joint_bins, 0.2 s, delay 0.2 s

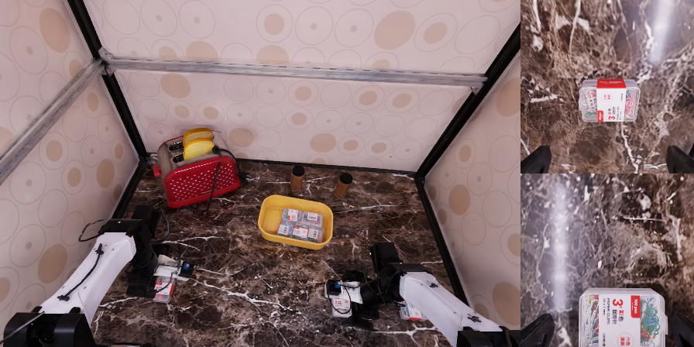R joints 6 82 40 -45 -27 -83, 203 -204 36, -2 46 -89, 100 -1 -2, 94. L joints 3 79 54 -67 -1 94, 207 320 93, -3 1 -100, -100 0 3, 94. Camera -44 24 859, 65 4 -76, 8 -100 2

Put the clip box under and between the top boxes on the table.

141 124 145 134 140 185 255 128 128 128 128 128 128 255
